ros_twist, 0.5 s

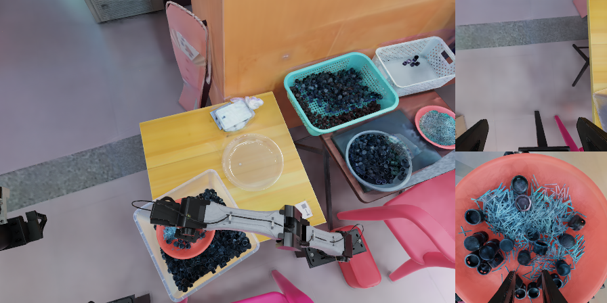R 187 60 86, 4 14 -99, 87 -50 -3, 29. L 275 445 272, 45 0 -89, -1 -100 0, 92. Camera 51 -28 966, 37 -10 -92, -26 -96 0

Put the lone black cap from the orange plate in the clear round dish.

right_twist: {linear: {x: -0.010, y: -0.001, z: -0.033}, angular: {x: 0.04, y: 0.01, z: -0.01}}
right_gripper: {position: 0.029}
left_twist: {linear: {x: 0.000, y: 0.000, z: 0.000}, angular: {x: 0.00, y: 0.00, z: 0.00}}
left_gripper: {position: 0.092}
